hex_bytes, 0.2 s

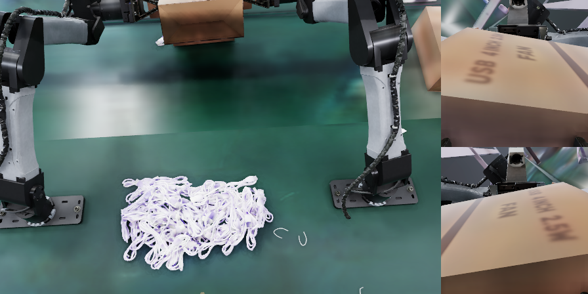R 44 622 727, -99 1 -10, -7 62 78, 88. L -170 635 711, 100 0 9, 7 -62 -78, 85. Camera 809, -1 90 43, 100 2 0

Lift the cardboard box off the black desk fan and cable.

7C476D7FB7F481D8381077C28897EB7E97F97CA14A
